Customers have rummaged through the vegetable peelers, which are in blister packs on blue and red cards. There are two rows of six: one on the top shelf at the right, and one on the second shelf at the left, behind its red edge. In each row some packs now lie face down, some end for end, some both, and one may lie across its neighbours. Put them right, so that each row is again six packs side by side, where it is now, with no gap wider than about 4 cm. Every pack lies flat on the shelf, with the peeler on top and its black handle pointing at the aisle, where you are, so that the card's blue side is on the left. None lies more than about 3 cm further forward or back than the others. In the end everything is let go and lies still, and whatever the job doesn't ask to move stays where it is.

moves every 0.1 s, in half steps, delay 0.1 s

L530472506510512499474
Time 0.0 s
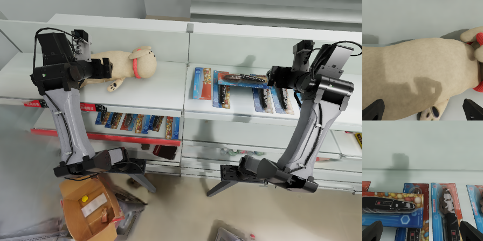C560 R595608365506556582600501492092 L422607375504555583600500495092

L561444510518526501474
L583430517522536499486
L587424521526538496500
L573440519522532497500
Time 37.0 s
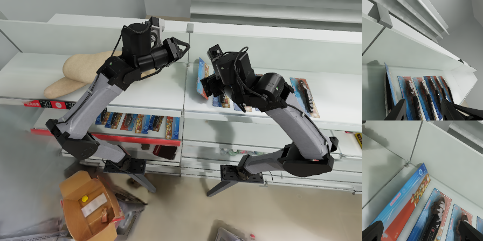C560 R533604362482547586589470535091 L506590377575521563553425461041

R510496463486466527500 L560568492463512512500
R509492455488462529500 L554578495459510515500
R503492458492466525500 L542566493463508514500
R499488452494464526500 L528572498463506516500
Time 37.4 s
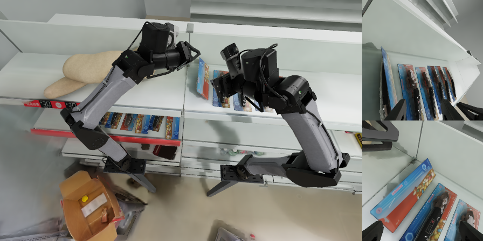C560 R540604358468550580588483545091 L515599379576535555557423471041

R489486451496464524500 L514572497463504516500
R491490454497466522500 L508572498465502516500
R484488465499472516500 L504554496473502512500
R482488469501474514500 L498548498475500510500
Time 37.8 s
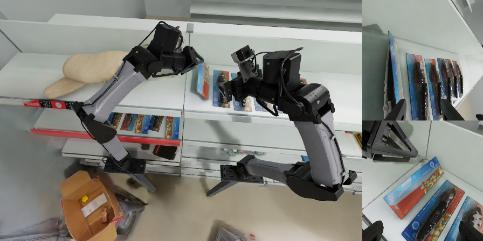C560 R543602352454548574583494555091 L519610380573549547563424482041

R480488475501478514500 L492540501478500507500
R487486477503482514500 L488536505480498507500
R489486477505482512500 L488536505480498507500
R491486479505484512500 L492532502482498507500
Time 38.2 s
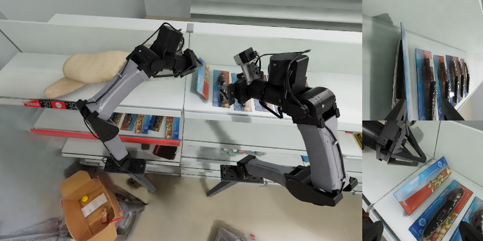C560 R542602349448548571580498560091 L518614381571554545565425487041

R491486481505486510500 L494530500482500505500
R489488483505486510500 L494528500484500505500
R489488483505486510500 L492528501484500505500
R491488485504488508500 L492524501484498505500
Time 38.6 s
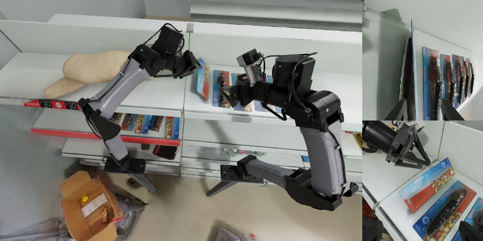C560 R542601347444546569578500563091 L517618382569559542567427491041

R489488489504488508500 L494518500486498505500
R490490493504490506500 L496514498490500503500
R490490495504492506500 L496512496490500503500
R490490495504492506500 L496512496492500502500
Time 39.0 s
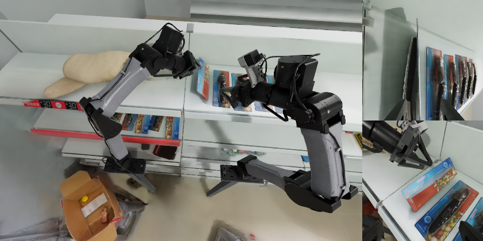C560 R542601346443545568577501564091 L517618382569560541568427493041

R490490495504492504500 L496512496492500502500
R492488497506494504500 L496512498492500501500
R494488498506496504500 L498510498492500501500
R496490500504498504500 L498508498
